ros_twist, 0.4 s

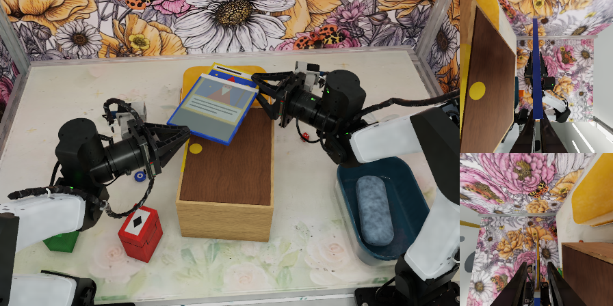R 392 -49 222, 62 78 0, -1 1 -100, 31. L 268 99 226, 43 -90 0, 0 0 100, 7. Camera -240 47 813, 61 -4 -79, -6 -100 0

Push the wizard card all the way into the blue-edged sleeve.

right_twist: {linear: {x: -0.039, y: -0.056, z: -0.007}, angular: {x: -0.03, y: 0.01, z: 0.05}}
right_gripper: {position: 0.032}
left_twist: {linear: {x: -0.001, y: -0.001, z: 0.000}, angular: {x: 0.00, y: 0.00, z: 0.01}}
left_gripper: {position: 0.000}
